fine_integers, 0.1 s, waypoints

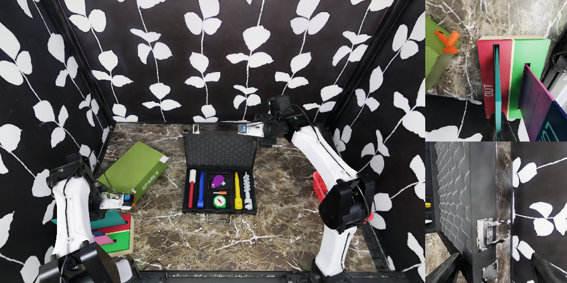R 483 -124 235, 56 32 -76, 81 -2 59, 77. L 176 407 169, -1 8 -100, -98 -17 -1, 4. Camera -114 51 893, 64 -1 -77, 0 -100 1
48261,-12448,23549,18689,20395,9697,7687,17631,40724,16885,-23637,19841,840,354

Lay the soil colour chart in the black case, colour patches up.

48259,-12449,23541,18673,20391,9713,7770,16532,40221,20641,-23512,19923,908,0
